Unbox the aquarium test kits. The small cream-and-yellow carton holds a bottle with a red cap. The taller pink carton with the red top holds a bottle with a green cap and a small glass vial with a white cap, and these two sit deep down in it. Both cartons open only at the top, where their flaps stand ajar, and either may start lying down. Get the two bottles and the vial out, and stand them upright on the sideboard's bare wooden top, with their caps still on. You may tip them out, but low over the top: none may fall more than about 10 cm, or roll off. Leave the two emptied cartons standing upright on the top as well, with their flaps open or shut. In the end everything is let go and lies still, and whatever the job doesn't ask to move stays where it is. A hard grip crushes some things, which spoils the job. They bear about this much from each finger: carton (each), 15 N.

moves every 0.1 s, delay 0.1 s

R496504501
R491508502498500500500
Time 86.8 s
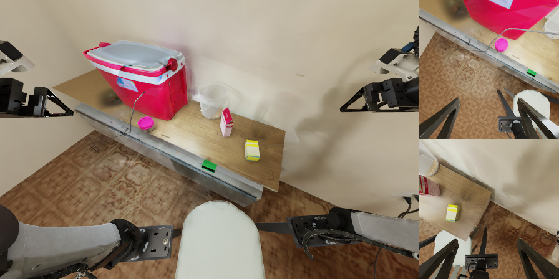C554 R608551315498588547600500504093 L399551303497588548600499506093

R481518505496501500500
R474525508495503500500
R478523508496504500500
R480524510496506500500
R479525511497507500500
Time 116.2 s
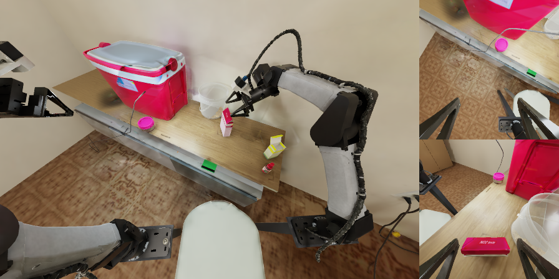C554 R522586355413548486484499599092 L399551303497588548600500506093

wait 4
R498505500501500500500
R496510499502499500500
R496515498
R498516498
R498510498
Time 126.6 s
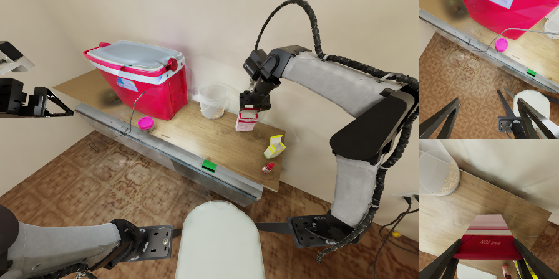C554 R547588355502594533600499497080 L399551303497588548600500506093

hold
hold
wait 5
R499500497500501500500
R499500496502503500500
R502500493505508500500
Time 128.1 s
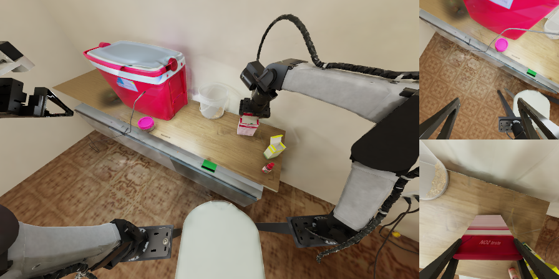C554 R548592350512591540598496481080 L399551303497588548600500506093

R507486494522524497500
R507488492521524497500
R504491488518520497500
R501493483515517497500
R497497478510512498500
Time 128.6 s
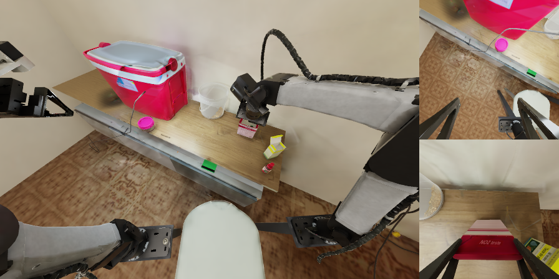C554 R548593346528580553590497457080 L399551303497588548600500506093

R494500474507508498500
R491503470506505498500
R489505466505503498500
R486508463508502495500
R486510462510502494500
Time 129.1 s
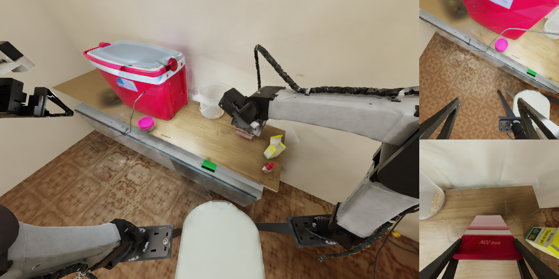C554 R543594337534573560587500450080 L399551303497588548600500506093

R487513462514502491500
R489513466518503489500
R492517472522504487500
R495522476523504486500
R500523480522504486500
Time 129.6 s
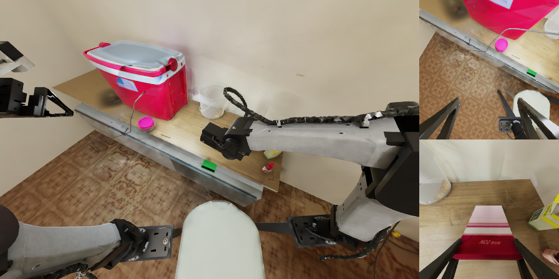C554 R533602323539559571587501451080 L399551303497588548600500506093

R503521483521504487500
R506515488517503488500
R506510491514502489500
R505501495511501492500
R504496497508500494500
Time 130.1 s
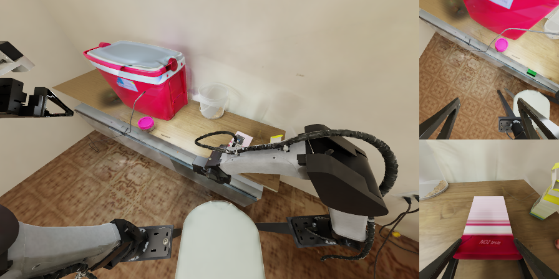C554 R532614317547539579586501448080 L399551303497588548600500506093

R504496498505500495500
R503498498503499495500
R503498498502499494500
R503498497501499494500
R503498497500499494500
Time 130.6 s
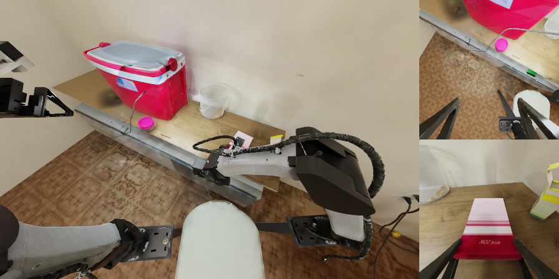C554 R532614317548535580585504447080 L399551303497588548600500506093

R503498497500499494500
R503498497500499495500
R503498498500499495500
R503498498500499496513
R502498499500499497513
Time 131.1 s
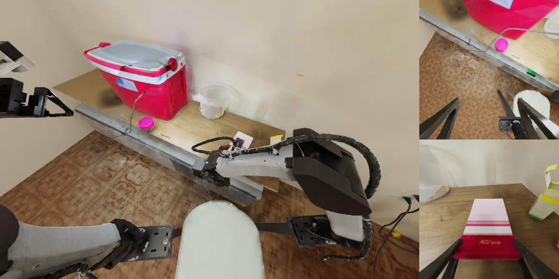C554 R532614316549533581585502448082 L399551303497588548600500506093

R501498500500499498508
hold
hold
hold
R503497502
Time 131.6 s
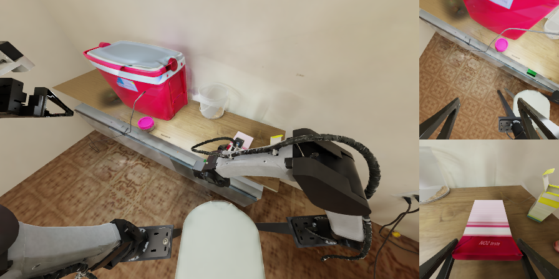C554 R532613316549532581586501448092 L399551303497588548600500506093

R506494504498500500500
R510488507495500502500
R511481510493499505500
R512472510488498510500
R511469509483497512500
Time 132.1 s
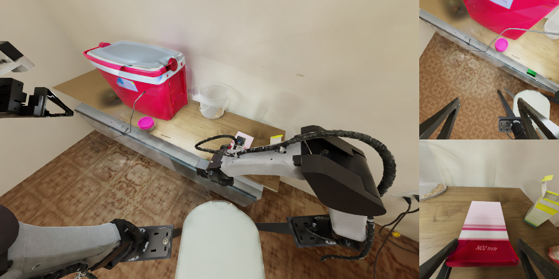C554 R536611317549534580586494450092 L399551303497588548600500506093

R508474506479495513500
R506480503476493513500
R504488501473492513500
R502492500472491513500
R500495501474491513500
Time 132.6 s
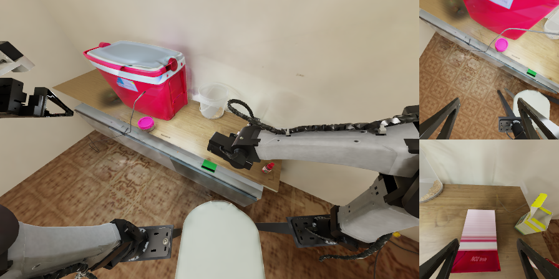C554 R542600320541557571589493454092 L399551303497588548600500506093

R497495500476491513500
R493495500481492512500
R489493500486493511500
R488492500485478497500
R489491500482462484500
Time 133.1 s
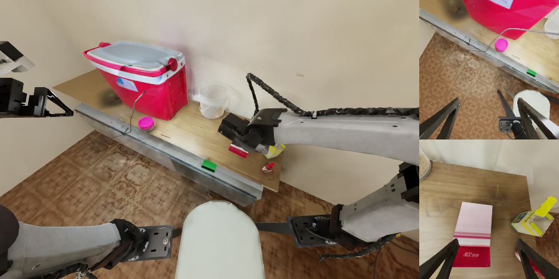C554 R545600321534575557592486464092 L399551303497588548600500506093

R490490501479449473500
R490489502478442468500
R490488503478439466500
R490488504477437465500
R490488504477436465500
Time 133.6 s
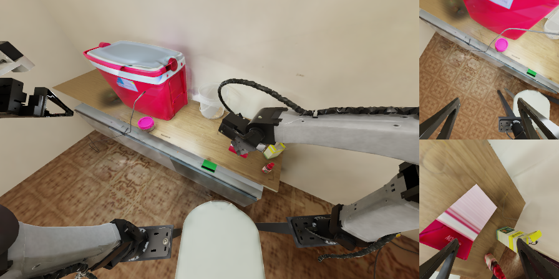C554 R546601319533577555579446528092 L399551303497588548600500506093

R490488504477436465500
R489488504477436465500
R489488504477436465500
R489488504477436465500
R489488504477436464500
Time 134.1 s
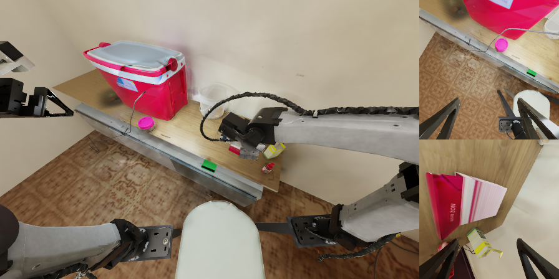C554 R546601320532578554502443582092 L399551303497588548600500506093

R489488504477436464500
R489488504477436464500
R490488505482452478500
R490488505487469491500
R490490507488482503500
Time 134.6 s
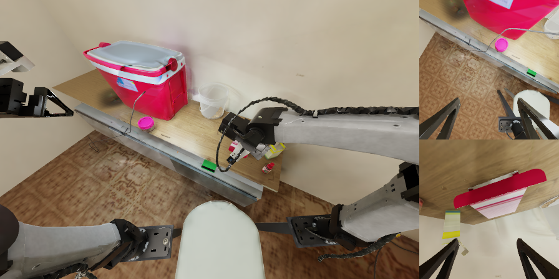C554 R546601320532579553428484567092 L399551303497588548600500506093

R490490508487489509500
R489493509484491513500
R489497508481492514500
R487505508478491515500
R486512507476491514500
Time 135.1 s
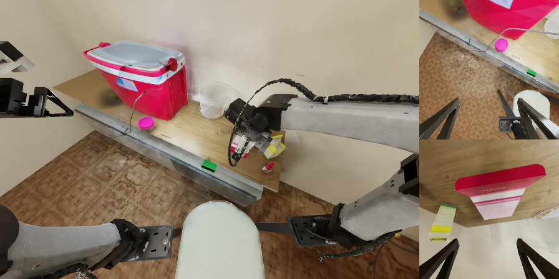C554 R546599324524587543421492561092 L399551303497588548600500506093

R485520506475490514500
R484521504477491513500
R484516502481492513500
R483511501485493512500
R484508501488494512500
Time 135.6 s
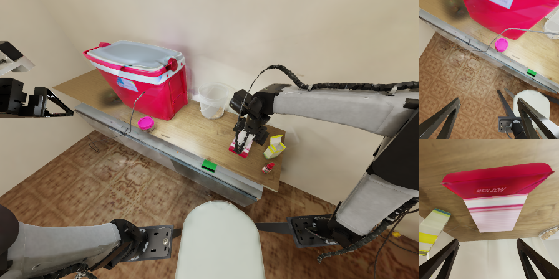C554 R546606329515596521418501557092 L399551303497588548600500506093

R485507501489495511500
R486507502490496510500
R488505502491497509500
R488505502492497509500
R488504502492498509500
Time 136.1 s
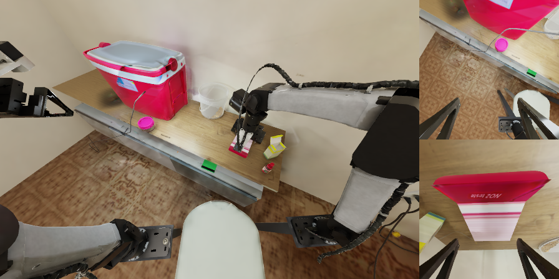C554 R544609330511599512415503553092 L399551303497588548600500506093

R489503501494498509500
R490501501495499508500
R491499499496499508500
R490499499497499508500
R490499500497499507500
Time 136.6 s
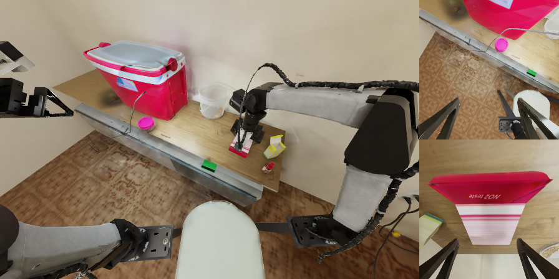C554 R544611330509599508414504552092 L399551303497588548600500506093

R490499500497500507500
R491498501498500506500
R493499500499500505500
R496500499499500503500
R497500500
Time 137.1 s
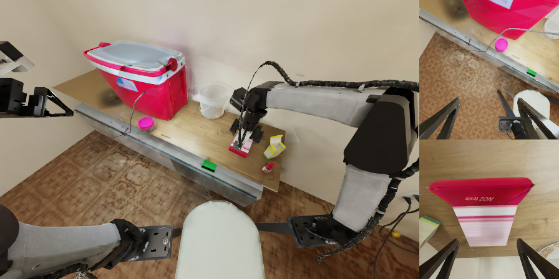C554 R542610330504600505414501551092 L399551303497588548600500506093

hold
hold
hold
hold
R500507502502499501500
R499514503503497501500
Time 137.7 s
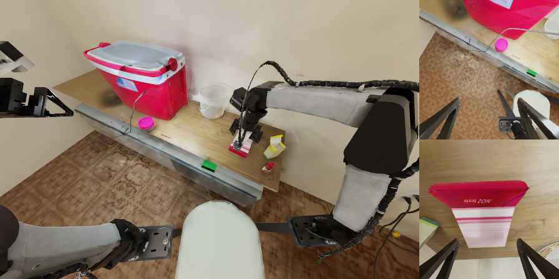C554 R541610330502600505414499551092 L399551303497588548600500506093

R501521501502497500500
R503523499501497500500
R503521499
R504522498500498499500
R505523497
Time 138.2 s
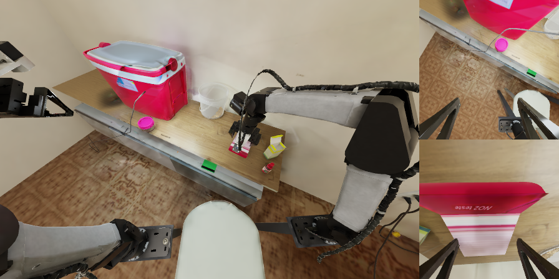C554 R541615331501600507413497549092 L399551303497588548600500506093

R505525497498499498500
R506524496497499497500
R506524496497499497500
R506524496497499497500
R506524496497499497500
R506524496497499497495
R506524496497499497495
R505524497497499497495
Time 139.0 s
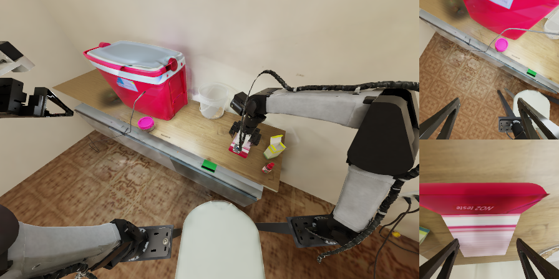C554 R541615330501600508413497548089 L399551303497588548600500506093

R504524497498500498495
R504523498498500498495
R503523498498500498495
R503523499498500498495
R502523499
